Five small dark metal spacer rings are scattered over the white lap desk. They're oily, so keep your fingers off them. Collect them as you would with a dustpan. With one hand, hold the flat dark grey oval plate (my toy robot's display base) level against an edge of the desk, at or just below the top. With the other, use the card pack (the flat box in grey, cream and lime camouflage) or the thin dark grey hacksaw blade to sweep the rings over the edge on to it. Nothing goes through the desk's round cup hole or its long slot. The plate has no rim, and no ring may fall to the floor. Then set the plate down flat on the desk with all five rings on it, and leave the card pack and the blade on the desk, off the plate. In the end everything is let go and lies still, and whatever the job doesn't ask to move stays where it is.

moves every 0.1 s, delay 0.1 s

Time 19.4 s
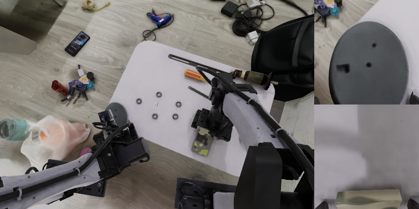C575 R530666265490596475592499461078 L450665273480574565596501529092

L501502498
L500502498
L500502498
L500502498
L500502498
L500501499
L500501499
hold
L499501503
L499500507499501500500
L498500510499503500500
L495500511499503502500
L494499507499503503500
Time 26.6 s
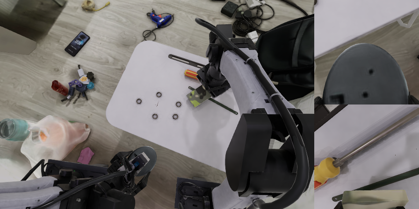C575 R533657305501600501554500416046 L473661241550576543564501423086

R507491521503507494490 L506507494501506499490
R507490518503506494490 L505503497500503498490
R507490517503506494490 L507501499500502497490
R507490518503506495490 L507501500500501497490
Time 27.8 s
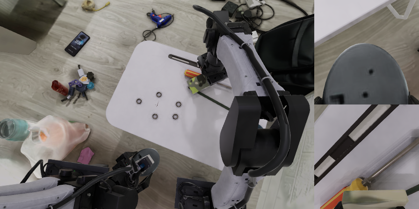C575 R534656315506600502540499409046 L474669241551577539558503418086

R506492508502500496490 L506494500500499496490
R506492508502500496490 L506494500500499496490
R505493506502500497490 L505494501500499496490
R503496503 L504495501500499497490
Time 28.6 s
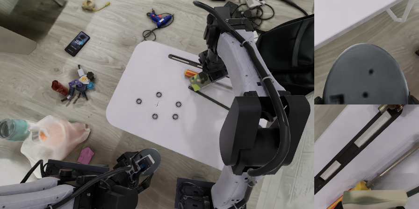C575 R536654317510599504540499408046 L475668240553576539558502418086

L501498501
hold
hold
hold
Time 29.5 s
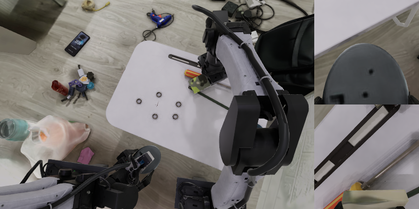C575 R535658314510600501541497409046 L476667243552574541561501421086

R494493486504499500490 L506501503498504501490
R494494483503499500490 L507501502498505501490
R495494487 L507501498498505501490
R497495489 L506500498500504501490
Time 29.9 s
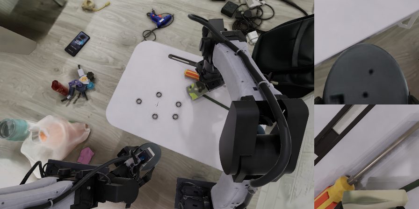C575 R533659310510600500542496409046 L476668245552575540561501421086

R497495490503501500490 L506499499500503500490
R497495489503501500490 L506499499
R496495488 L506499498
R496496488 L506499498
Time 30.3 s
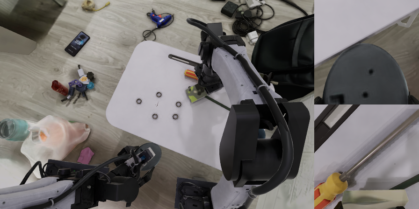C575 R533659308510600501542496409046 L476668245552576540560501420086

R496497488 L505498499
R497496490 L505498499
R498496492 L504498499
R499496493 L503498499
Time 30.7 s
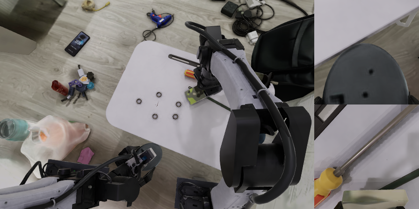C575 R532660306510600501542497409046 L477668245552576539559501419086

R499496494 L502498500
R499496494
R499496494
R499496496
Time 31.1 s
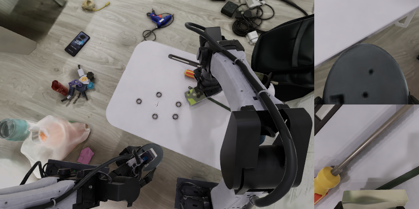C575 R532659305510600501542497409046 L477668245553576538558500419086

R499497499
R500498500
hold
hold
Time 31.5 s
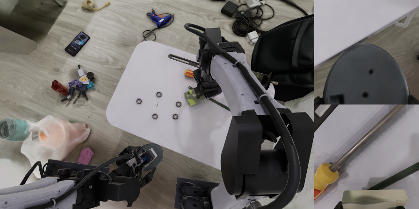C575 R531659304510600502542498409046 L478668245553576538558500419086

hold
hold
R494503500500494500490
R487506500500489500490
R480506499500483500490
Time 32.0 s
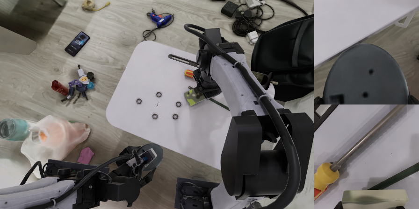C575 R530659305510599503543499410046 L478668245553576538558500419086

R477504498499479500490
R474504495498476500490
R474503495498474500490
R473503492498473500490
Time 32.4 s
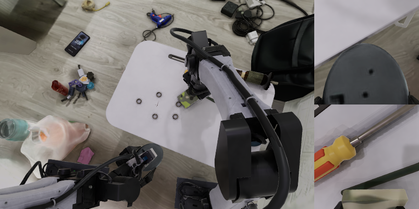C575 R523660304509599506560499420046 L478668245553576538558500419086

R472503490499473500490
R471503484498473501490
R470504479496474502490
R472505474494480504490
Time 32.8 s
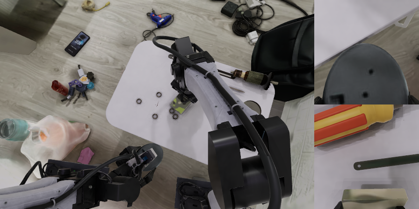C575 R514660301508599508578498438046 L478668245553576538558500419086

R472506471493484505490
R481505479495490505490
R483504478494494505490
R485504478494497505490
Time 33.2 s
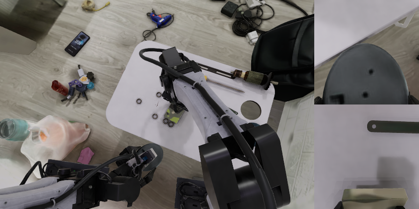C575 R507661294506600504586497449046 L478668245553576538558500419086

R484504476494498505490
R487503483495499505490
R489503485496500504490
R491502486496501504490
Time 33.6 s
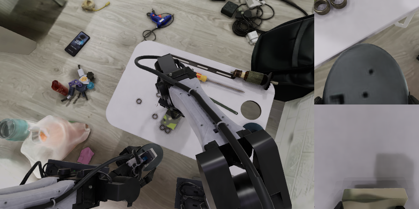C575 R504662289503600502588498452046 L478668245553576538558500419086

R490502485495501504490
R491502486495501504490
R491502487496501504490
R491501487496501504490
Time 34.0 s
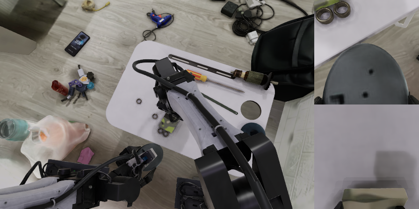C575 R502662285502600500587498451046 L478668245553576538558500419086

R491501488496501503490
R492501490496501503490
R494501492497501503490
R496501493497501503490
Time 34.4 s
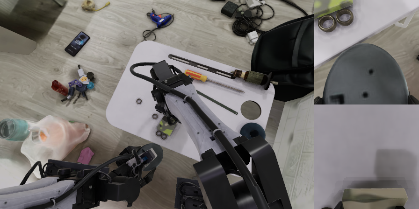C575 R501662283501600499587498451046 L478668245553576538558500419086

R496501494497500503490
R496501495497500503490
R496501495497500502490
R496501495497500502490
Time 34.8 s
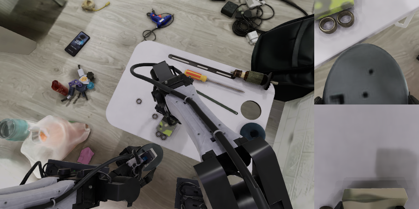C575 R501662283501600498587499450046 L478668245553576538558500419086

R497501496498500502490
R498501497
R499501497
hold
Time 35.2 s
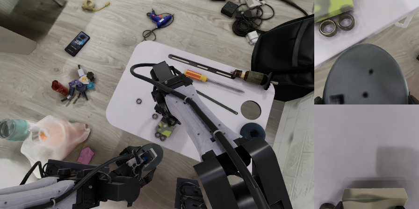C575 R500662282498600497587500450046 L478668245553576538558500419086

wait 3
R504499506501500499490
R507497512503500498490
R506499511503500498490
R504501509504500497490
R500502503503499498490
R498503496502498498490
R493503490502496498490
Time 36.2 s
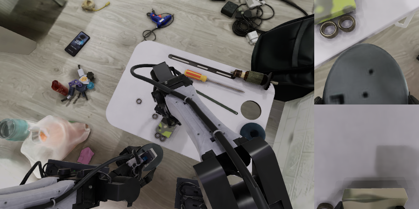C575 R500663281499600496587499450046 L478668245553576538558500419086

R488501488502495499490
R488501486501497499490
R490501485
R493502483502506500490
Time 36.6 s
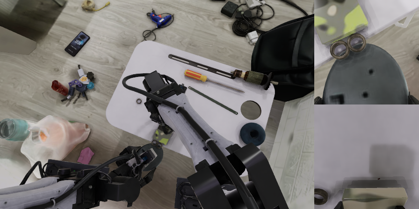C575 R496664275500600495590497456046 L478668245553576538558500419086

R496502481502512500490
R497502479501518500490
R497501480502522501490
R493500482502521501490
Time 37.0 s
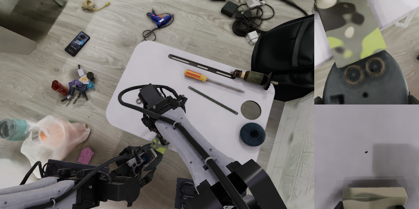C575 R495664267501600495585497447046 L477668245553576538558500419086

R490500483502519501490
R491500491502513501490
R495500498502509501490
R501488507502506501490
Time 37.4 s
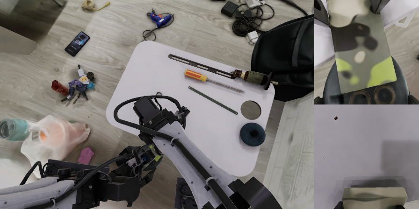C575 R493664260500600495576497435046 L477668245553576538558500419086

R505477512502503501490
R506475528503498501490
R503476547506494502490
R502483546506491501490
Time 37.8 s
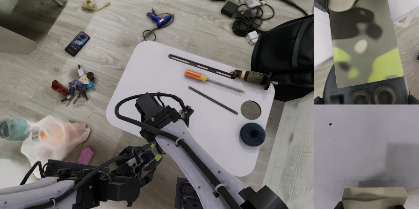C575 R495659263500600495574497432046 L477668245553576538558500419085

R500493544505486498490
R497498545505482496490
R496499544505482495490
R496498546506481495490
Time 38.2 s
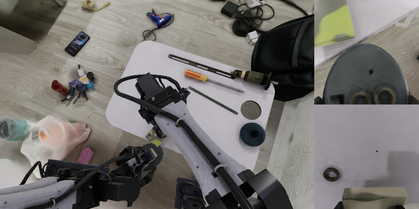C575 R493656274499600499581500441046 L477668245553576538558500419085

R496498549507480495490
R498499546507482495490
R498499546507481495490
R497499549507480495490
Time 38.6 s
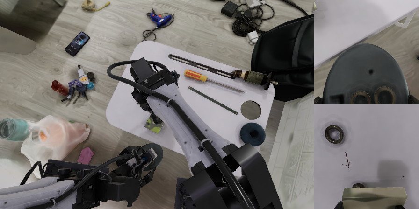C575 R490655286500600504590501456046 L477668245553576538558500419085

R498500546506482495490
R498500546506482495490
R498500549506481495490
R499500546506483496490
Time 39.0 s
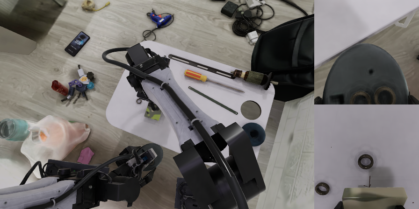C575 R487655298501600509596502473046 L477668245553576538558500419085

R499501546507481496490
R498502546507481496490
R498502544506482496490
R502507523504487496490
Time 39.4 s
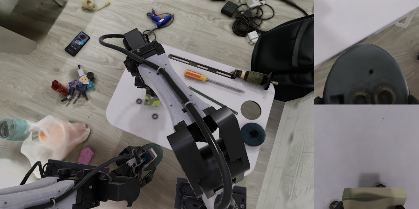C575 R484654310499599515599503490046 L477668245553576538558500419085

R504510506503491496490
R505512496502494496490
R507510493502496497490
R505502495504498498490
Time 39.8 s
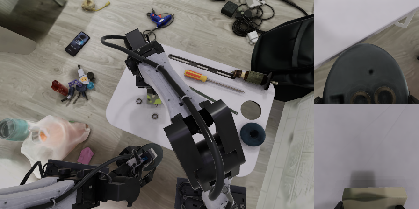C575 R485658310500599514600501498046 L477668245553576538558500419085

R502495498505498499490
R501493500505498499490
R501495500505499499490
R502497499504499499490
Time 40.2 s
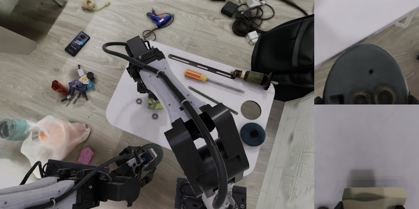C575 R485660307500599514600500499046 L477668245553576538558500419085

R502497499504499499490
R501495503504500499490
R501494506505500499490
R501494507505500499490
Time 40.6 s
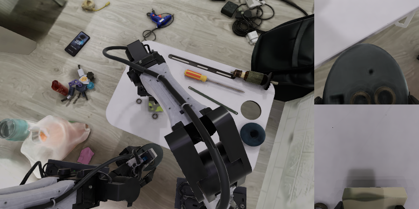C575 R485661305500599514600500500046 L477668245553576538558500419085

R502494507504500499490
R502494507504500499490
R501494507504500499490
R501494507504500499490
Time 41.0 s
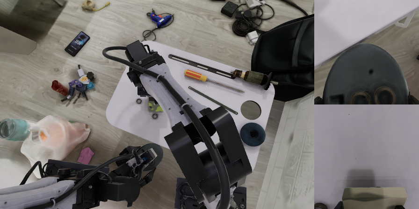C575 R485660305500599515600500500046 L477668245553576538558500419085

R501496505503500499490
R500497503
R500499502
hold
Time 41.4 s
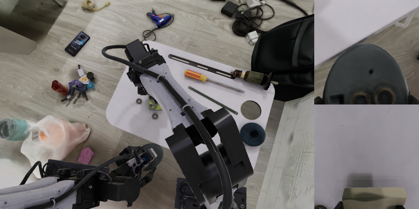C575 R486659306501598517600499499046 L477668245553576538558500419085

hold
R499504494498501501490
R500508488496503501490
R499509477494500501490
R497509469492498501490
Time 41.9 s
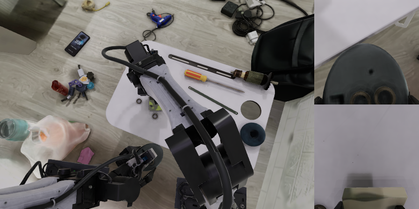C575 R486660305502599517600498499046 L477668245553576538558500419085

R496508462491499501490
R498509457490501502490
R500510454490504502490
R501509454489505502490
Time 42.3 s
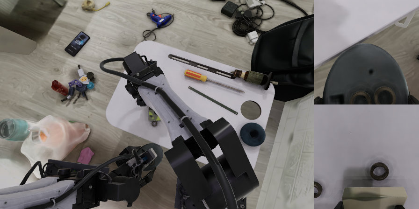C575 R486661294502599511600498501046 L477668245553576538558500419085

R501508459491507502490
R502508464492509502490
R501507466493508502490
R500507467493506502490
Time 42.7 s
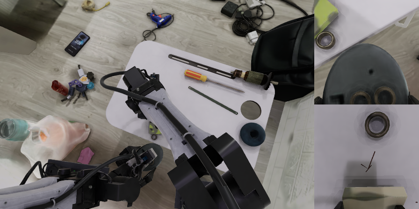C575 R486663283502600506600498497046 L477668245553576538558500419085

R498507468494504502490
R497507469495504502490
R497506469496503501490
R497506469496503501490
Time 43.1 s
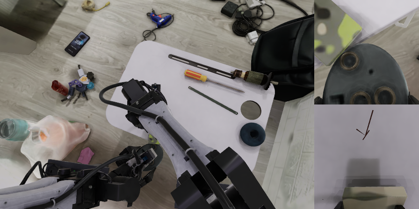C575 R486663274502600503600498495046 L477668245553576538558500419085

R498505478496503501490
R499505487496503501490
R501493498496503501490
R501482503496502501490
